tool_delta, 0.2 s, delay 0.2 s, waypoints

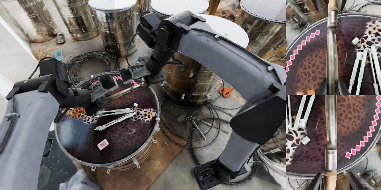R -11 385 322, -39 92 8, -42 -26 87, 44. L -140 405 259, 55 71 44, 42 22 -88, 18. Camera 922, -2 83 56, 100 3 0

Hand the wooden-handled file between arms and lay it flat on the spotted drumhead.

R489495501505498504501 L507499496500503501482
